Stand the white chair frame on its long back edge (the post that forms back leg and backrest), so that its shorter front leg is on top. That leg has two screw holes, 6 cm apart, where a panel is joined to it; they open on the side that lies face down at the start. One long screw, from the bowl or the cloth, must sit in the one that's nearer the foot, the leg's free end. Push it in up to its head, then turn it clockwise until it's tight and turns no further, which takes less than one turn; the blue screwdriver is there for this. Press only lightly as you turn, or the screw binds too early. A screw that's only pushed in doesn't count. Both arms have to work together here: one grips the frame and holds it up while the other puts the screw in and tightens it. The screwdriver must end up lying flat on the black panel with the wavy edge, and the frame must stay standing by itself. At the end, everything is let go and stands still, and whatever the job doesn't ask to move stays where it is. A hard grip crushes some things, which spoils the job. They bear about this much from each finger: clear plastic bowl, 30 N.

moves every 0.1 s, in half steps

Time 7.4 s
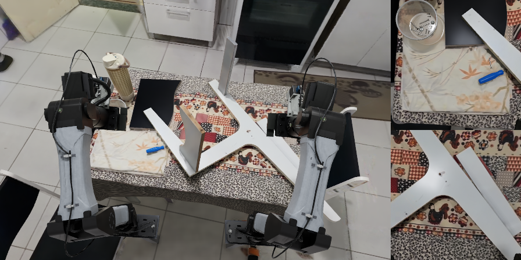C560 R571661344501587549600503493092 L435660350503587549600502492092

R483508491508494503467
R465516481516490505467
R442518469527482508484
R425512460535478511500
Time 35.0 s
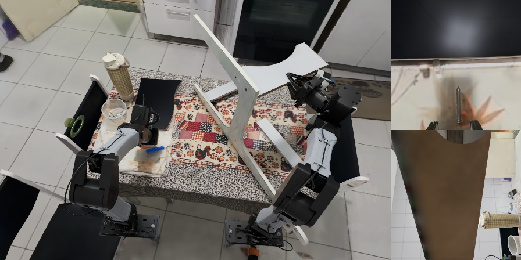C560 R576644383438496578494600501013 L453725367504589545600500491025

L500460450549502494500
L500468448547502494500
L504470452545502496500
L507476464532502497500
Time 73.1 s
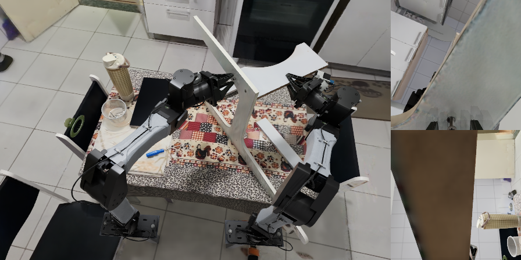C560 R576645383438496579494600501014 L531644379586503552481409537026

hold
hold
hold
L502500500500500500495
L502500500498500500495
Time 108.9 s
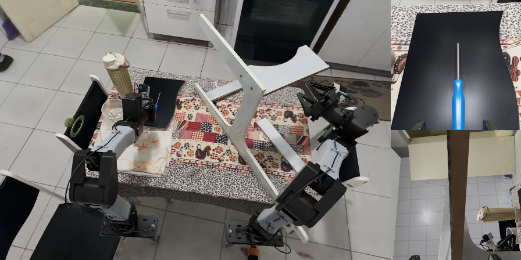C560 R588647372438495578491600499054 L453704394511559580599500486044

L502486506
L502494502
hold
hold
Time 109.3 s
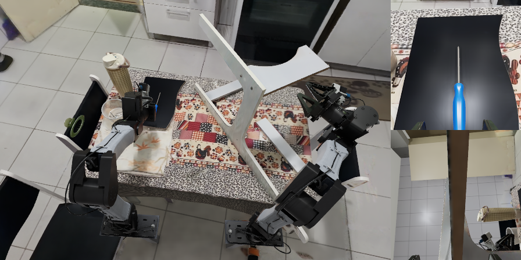C560 R588647372438495578490600499054 L453703395511559580599501486044

hold
hold
hold
hold
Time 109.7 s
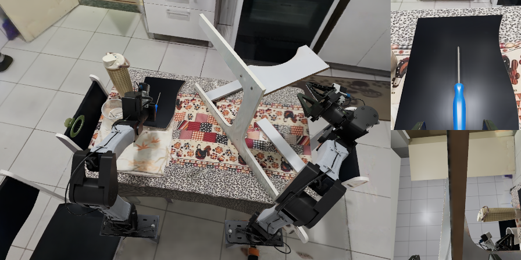C560 R588647372438495578491600499054 L453703395511559580599501486044

hold
hold
hold
hold
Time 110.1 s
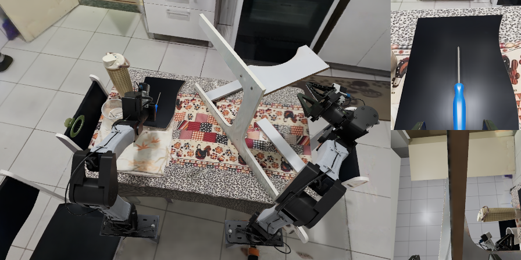C560 R588647372438495578491600499054 L453703395511559580599501486044

hold
hold
hold
hold
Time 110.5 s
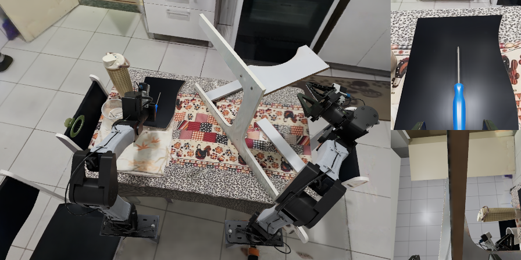C560 R588647372438495578491600499054 L453703395511559580599501486044

done
